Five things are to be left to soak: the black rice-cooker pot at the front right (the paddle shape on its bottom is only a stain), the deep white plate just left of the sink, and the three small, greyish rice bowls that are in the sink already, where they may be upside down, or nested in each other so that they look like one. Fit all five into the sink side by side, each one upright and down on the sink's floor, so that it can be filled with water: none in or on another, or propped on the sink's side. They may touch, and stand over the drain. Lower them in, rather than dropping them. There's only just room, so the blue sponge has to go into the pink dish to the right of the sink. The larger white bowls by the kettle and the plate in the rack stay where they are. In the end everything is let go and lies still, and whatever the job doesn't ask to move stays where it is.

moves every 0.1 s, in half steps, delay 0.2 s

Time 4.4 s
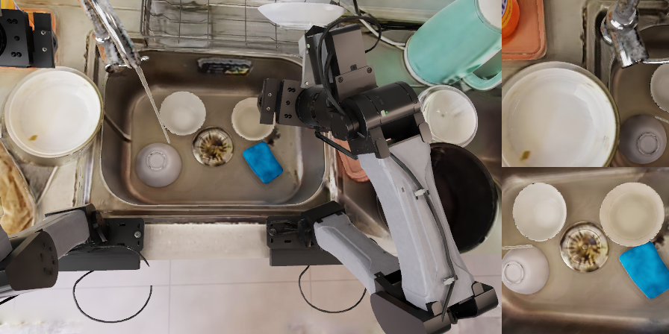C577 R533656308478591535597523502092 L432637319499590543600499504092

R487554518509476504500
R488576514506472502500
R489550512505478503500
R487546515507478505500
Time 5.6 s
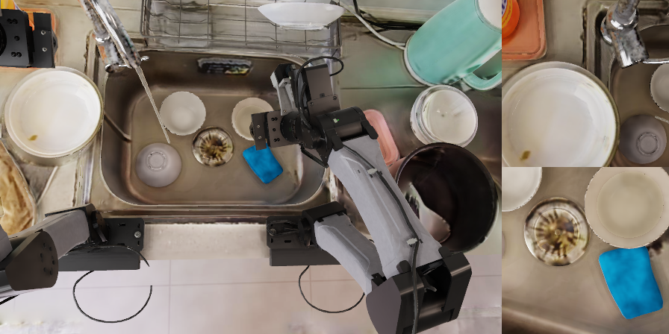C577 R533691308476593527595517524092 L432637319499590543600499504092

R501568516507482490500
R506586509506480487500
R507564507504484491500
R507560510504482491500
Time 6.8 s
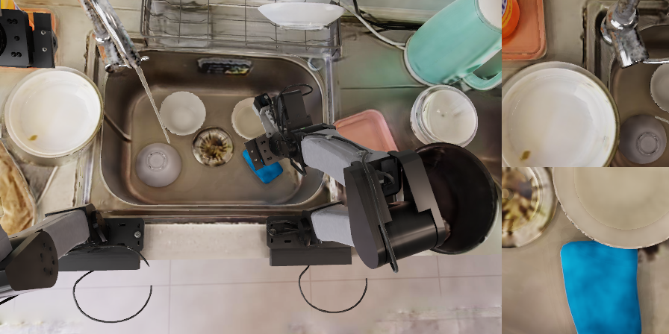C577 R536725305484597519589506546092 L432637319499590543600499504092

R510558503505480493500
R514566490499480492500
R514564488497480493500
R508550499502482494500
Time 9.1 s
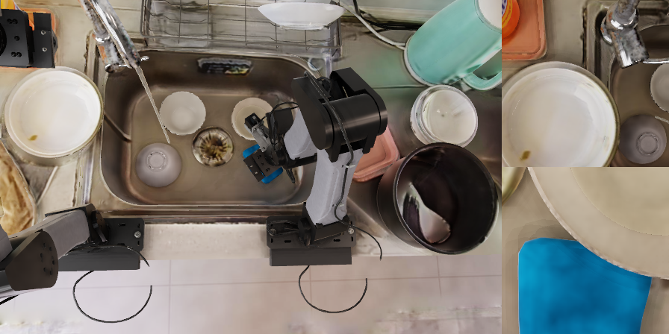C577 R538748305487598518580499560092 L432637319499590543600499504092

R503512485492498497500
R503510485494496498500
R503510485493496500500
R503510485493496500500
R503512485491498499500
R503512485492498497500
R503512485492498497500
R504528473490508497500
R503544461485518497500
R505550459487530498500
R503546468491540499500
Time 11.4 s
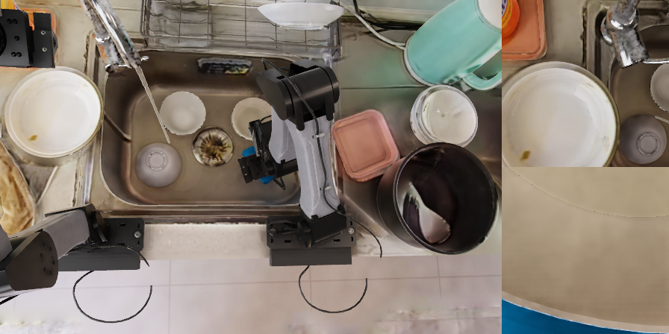C577 R538763303494598518594499534083 L432637319499590543600499504092

R504512483494502498460
R504512483494502498460
R506512482492500497460
R503506490496500499490
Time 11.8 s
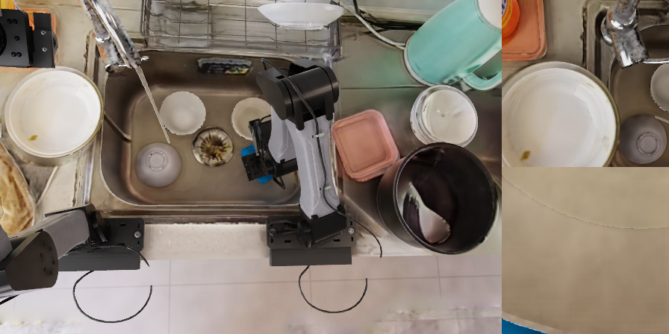C577 R538763304494598519594500534071 L432637319499590543600499504092

R502502497498500499490
R502502497
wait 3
R502502497
R502502494
R502502494
R501502496
R502502497
R502502497
R501502496
R501502496
R501502496
R508464486494500498490
R513428478492500497490
R519386484491500496490
R529372479486500495490
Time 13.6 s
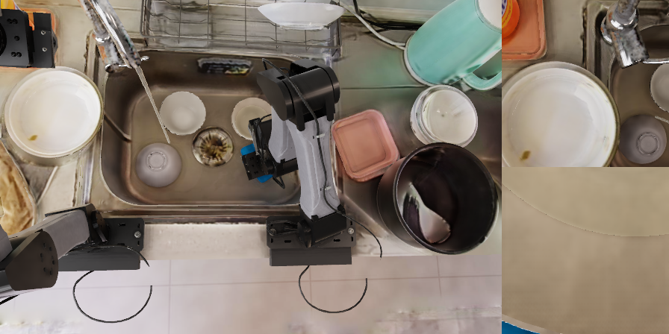C577 R537761305493598520594500534070 L432637319499590543600499504092

R534370483485498494490
R538374478480498493490
R542378454474494491490
R544376445473492493490
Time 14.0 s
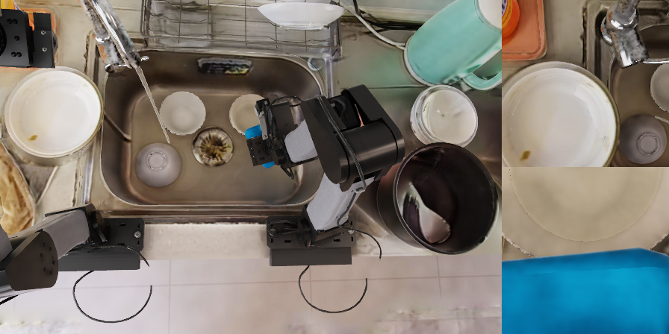C577 R538737312491595529595499531070 L432637319499590543600499504092

R552376437473492496490
R559380434473492496490
R577396437471490496490
R587408444471488496490
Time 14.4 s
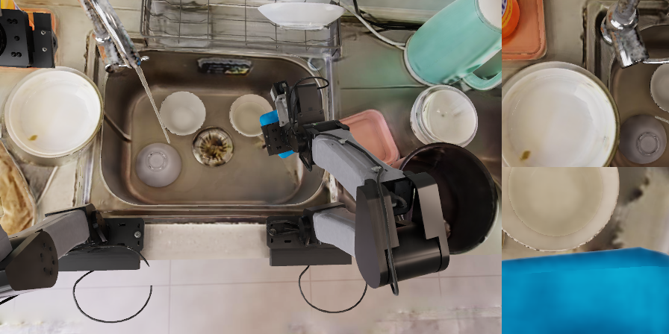C577 R545714313494595531595497530070 L432637319499590543600499504092

R589444450470486498490
R578470455470482504490
R569490461474478509490
R538498471479478509490
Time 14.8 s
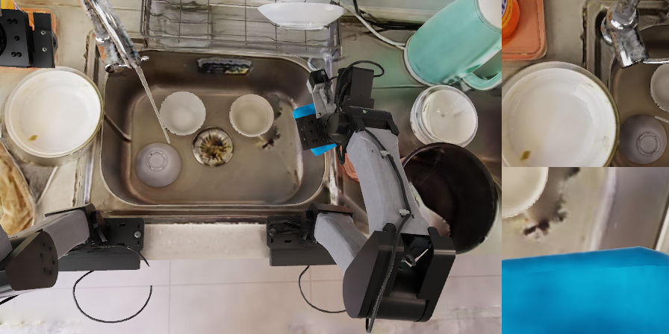C577 R562699311499597526596494526070 L432637319499590543600499504092

R535500485489478512490
R542500496496480512490
R564500504500486514490
R543498506499486512490
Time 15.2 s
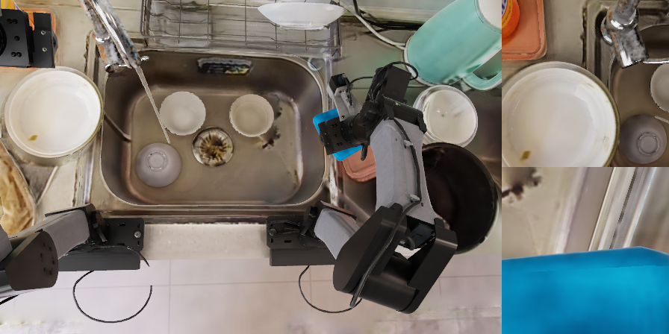C577 R573699308498598518595496530070 L432637319499590543600499504092

R538500512505482511490
R543504516507482510490
R547506516507486510490
R534520512506488509490
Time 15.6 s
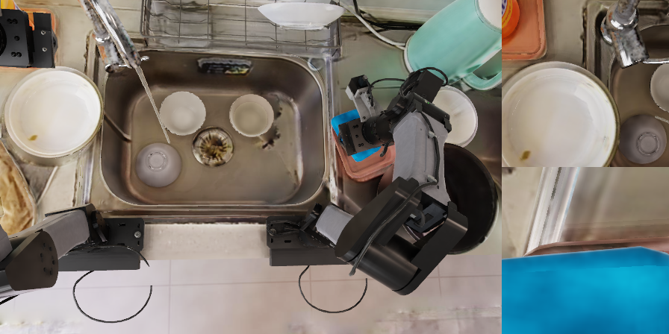C577 R583700308496598517595499532070 L432637319499590543600499504092

R510528510506488509490
R498536503505490511490
R490534500504492512490
R488534496502494511490
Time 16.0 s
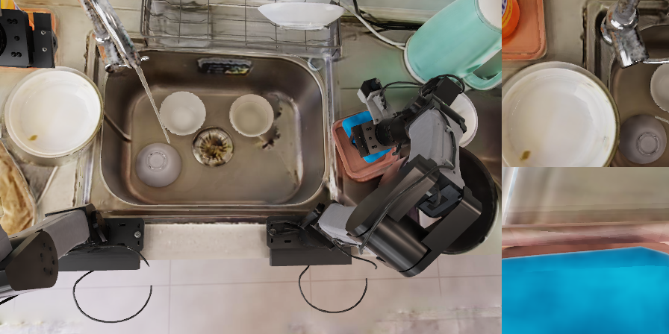C577 R590703309494598517594499534070 L432637319499590543600499504092

R487530498502496511490
R486528500502496511490
R486528500502496511490
R487518501501496508490
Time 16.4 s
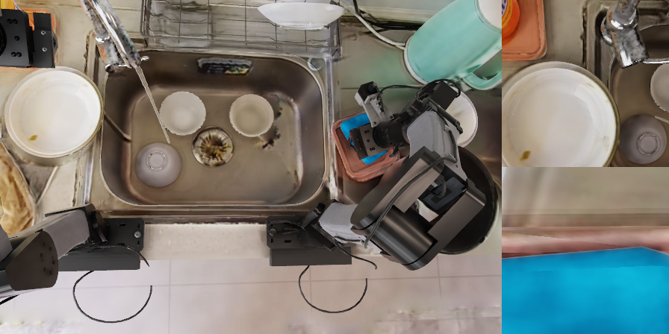C577 R590707308494598517593500536070 L432637319499590543600499504092

R492510501503498507490
R493504503502498504490
R496502502
R494502501
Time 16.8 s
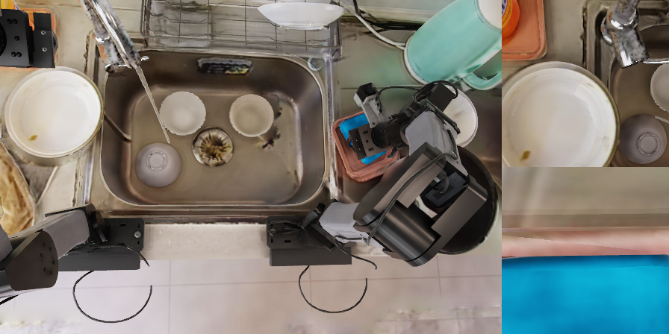C577 R591709309494598518593499536070 L432637319499590543600499504092

R494502498
R493502500
R493502500
R493502500
R494502498
R494502498
R493502500
R493502500
R493502500
R493502500
R493502500
R493502500
R494502501
R496500502
hold
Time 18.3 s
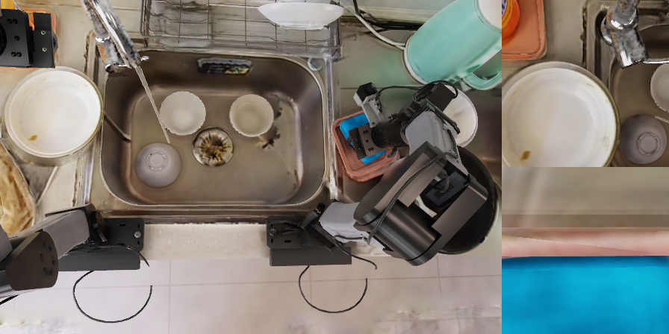C577 R590709309494598518593499536070 L432637319499590543600499504092

hold
hold
hold
hold
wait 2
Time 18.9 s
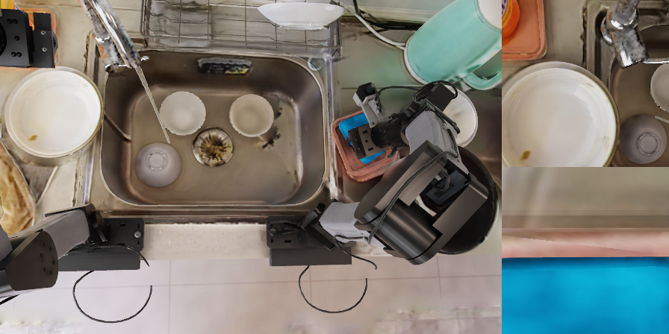C577 R590709309493598518593500537070 L432637319499590543600499504092

hold
R500498500500500500522
R500498500498500499522
R500498497498502499519
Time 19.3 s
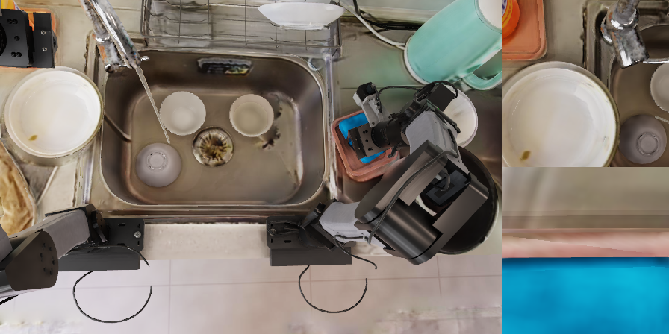C577 R590709310492598519593500537070 L432637319499590543600499504092

hold
R498500496
R498500496
R496470495
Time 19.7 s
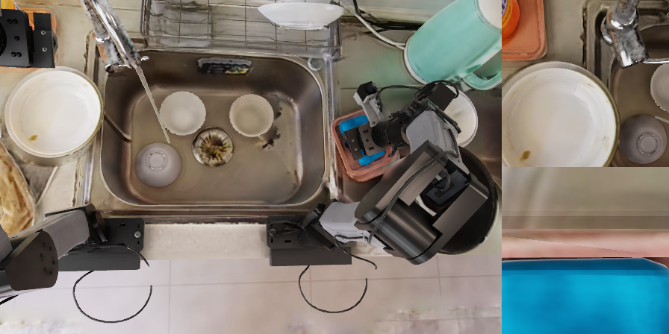C577 R590709310492598519593500537090 L432637319499590543600499504092

R493440493499500502500
R477426498500498497500
R456426500499496494500
R427458502497496493500
R412488506494496491500
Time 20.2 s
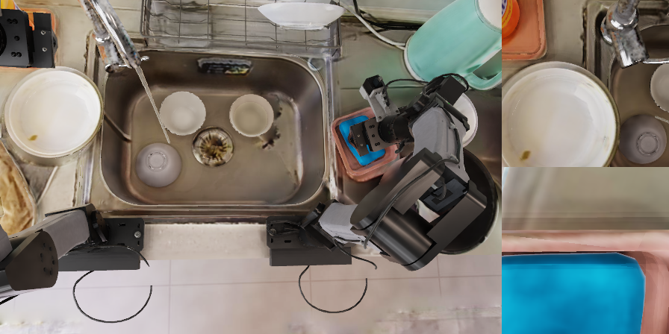C577 R591702312494597521593498538090 L432637319499590543600499504092

R417506507493498485500
R421520501492502484500
R430524505494506481500
R435524513498508479500
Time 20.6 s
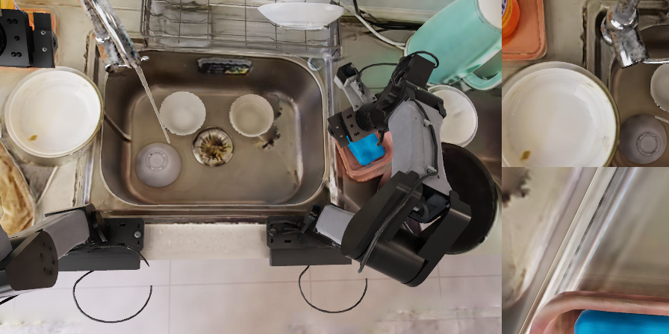C577 R575698315493598520588496547090 L432637319499590543600499504092

R462516512504512481500
R466528510503514482460
R462542505500516483460
R447554506498512482465
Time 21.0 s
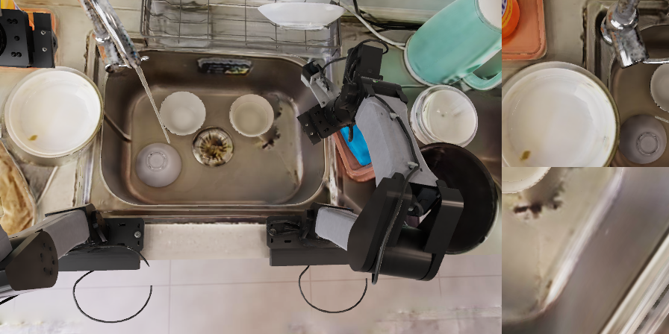C577 R563701317497598517586493551081 L432637319499590543600499504092

R460544504502512484485
R464542506504514483492
R461544509508514481500
R445554508508510481500
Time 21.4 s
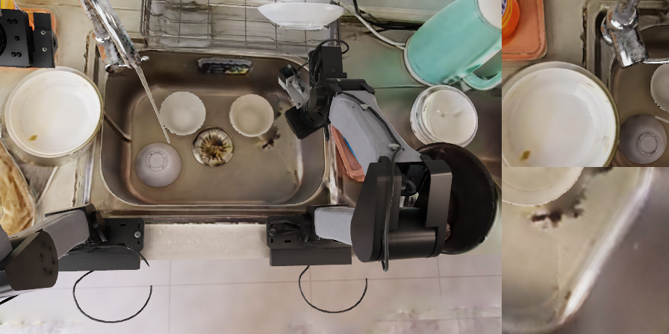C577 R553707317501599514585491552036 L432637319499590543600499504092

R467542506507512483500
R471538514512514484500
R463538521516514482500
R445546525516510482500
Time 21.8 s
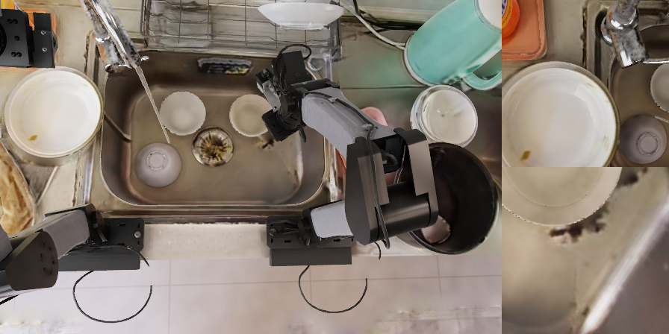C577 R544714317506599513584488552036 L432637319499590543600499504092

R460532525516510484500
R461528534518512486500
R457530533519512484500
R442544527515508479500
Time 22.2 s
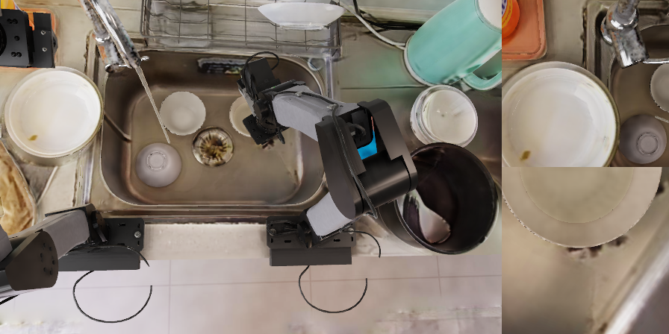C577 R536722317512598513583483553036 L432637319499590543600499504092

R460534518513508482500
R464534516512510479500
R465536515511510478500
R466538510507508476500
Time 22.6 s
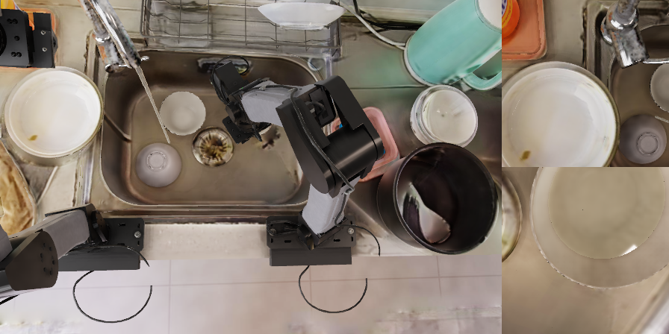C577 R526728319517597514582478553036 L432637319499590543600499504092

R472538502506508477500
R486530502507510480500
R492526501507508480500
R498522499505506479500
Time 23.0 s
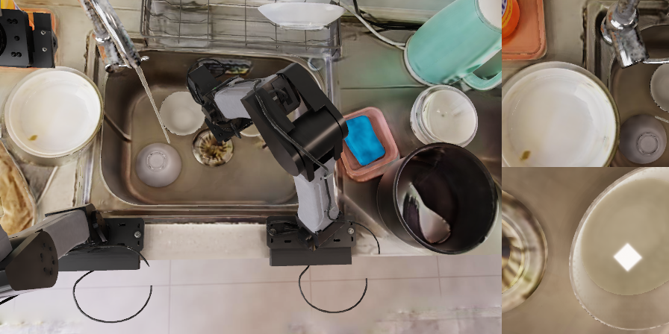C577 R517735321522596515581474552036 L432637319499590543600499504092

R509514494504506481500
R518512496504504483500
R526512494504504483500
R527516497506504485500
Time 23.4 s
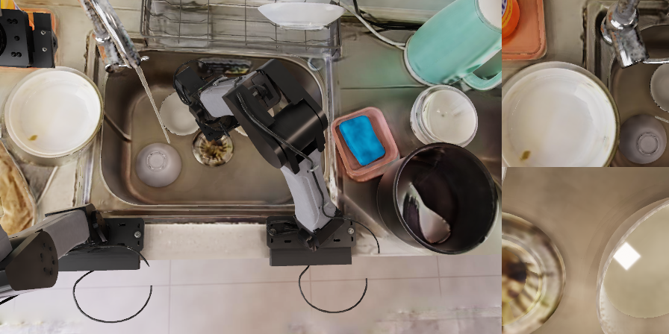C577 R513739323524596515581472551036 L432637319499590543600499504092

R524520500505504486500
R521518505508504489500
R519518508510504490500
R516514512511502491500
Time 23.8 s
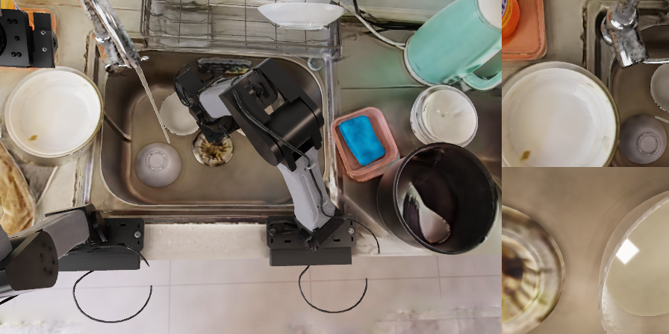C577 R514742321526596513581471551036 L432637319499590543600499504092

R515510510511502491500
R515506510510502490500
R516504509510502490500
R519502508510502490500
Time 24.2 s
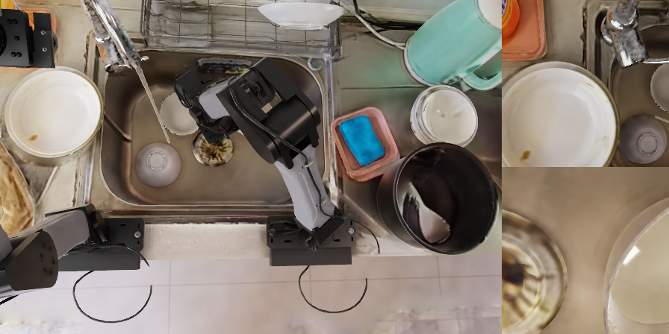C577 R514743322526596513581471551036 L432637319499590543600499504092

R517502507510502490500
R517500507510502490500
R517500507510502490500
R517500507510502490500
R517500507510502490500
R518500506510502490500
R517502507510502490500
R517502504507502490500
R518502503506502492500
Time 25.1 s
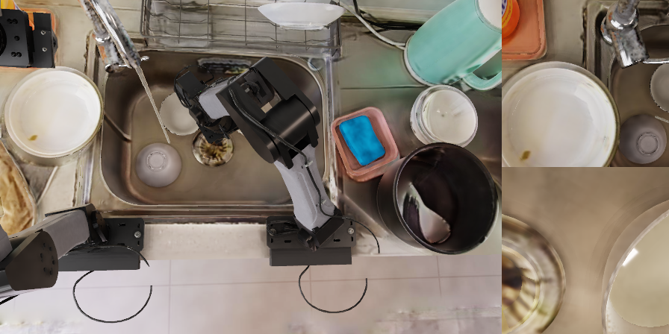C577 R514743322526595515581470551036 L432637319499590543600499504092

R516502502506502492500
R516502502506502492500
R514502500506502492500
R517502500506502492500
R516502502506502492500
R527522510508504489500
R537538517509504484500
R539544518509504484500
R537540521509502487500
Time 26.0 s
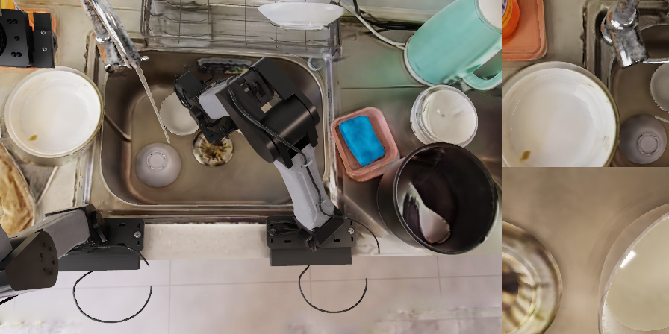C577 R515745323527595516581469550036 L432637319499590543600499504092

R523530526510500493500
R517526524512500494500
R513518519509498494500
R514516515507498493500
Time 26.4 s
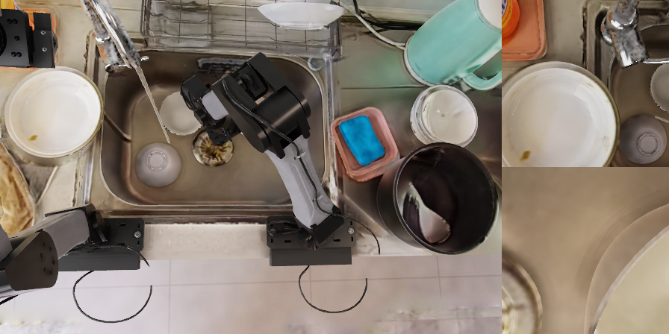C577 R519752324531594515581466548036 L432637319499590543600499504092

R514514515507498493500
R517516514507498493500
R519514511506498492500
R517508510506498492464
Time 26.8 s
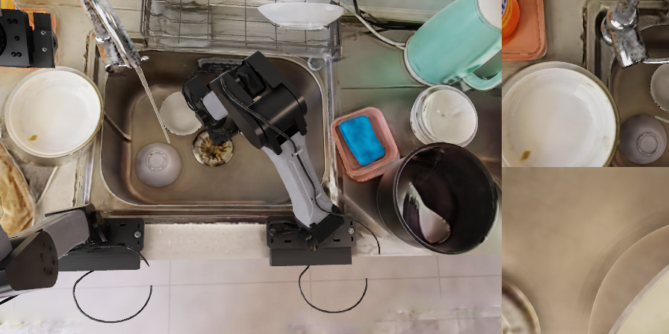C577 R519754325530594516581466548036 L432637319499590543600499504092

R516504509506500492464
R514502508506500492486
R514502505505500493495
R514502505505500493495
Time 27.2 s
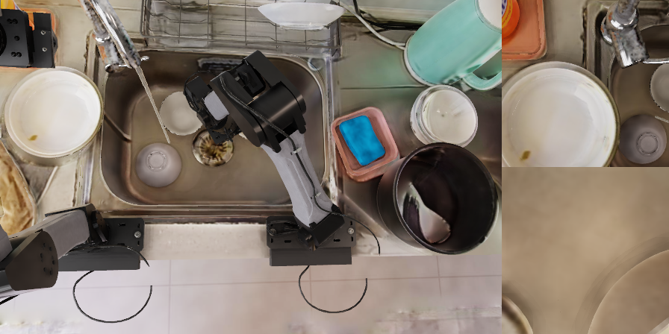C577 R519755326530594517581465548006 L432637319499590543600499504092

R514502505505500493495
R508500503502498497495
R500500503500498500495
hold
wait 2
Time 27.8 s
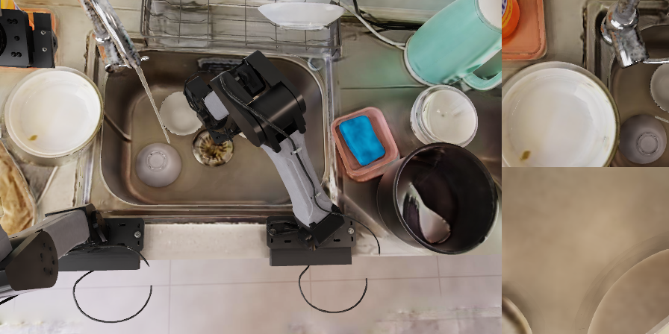C577 R519755326530594517580465548006 L432637319499590543600499504092

hold
hold
R510460493502504497495
R521422481505508493495
R532426452503520495495
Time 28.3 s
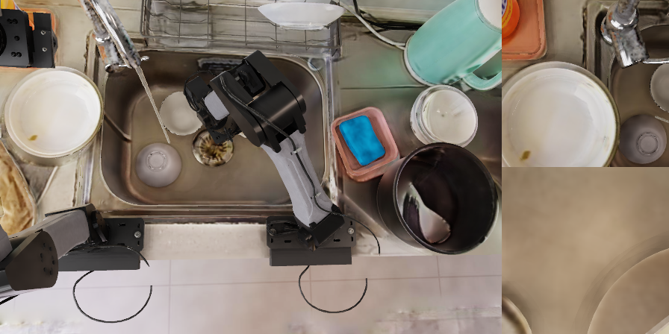C577 R519755326530594517580465549006 L432637319499590543600499504092

R540438430505530496495
R540466426503534495495
R548484411502536494495
R542484412503538495495
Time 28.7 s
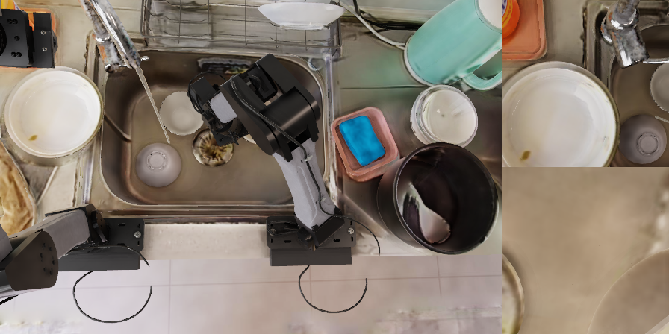C577 R523749320531594515584466542006 L432637319499590543600499504092

R541480418507538497495
R535480427510538497495
R535482429511540498495
R530482438510534497495
